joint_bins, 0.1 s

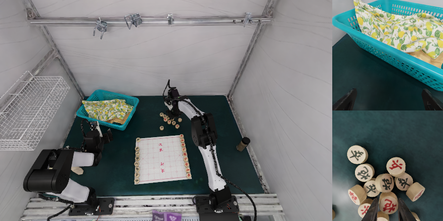R joints 19 141 121 -49 -4 -11, 527 -105 32, 30 18 -94, 51 -86 0, 28. L joints -1 89 21 43 -13 -7, 376 330 79, 88 21 -42, 24 -97 1, 93. Camera -127 -52 872, 64 -1 -77, -2 -100 0

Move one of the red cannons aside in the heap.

128 128 128 128 128 128 55 128 128 128 128 128 128 255
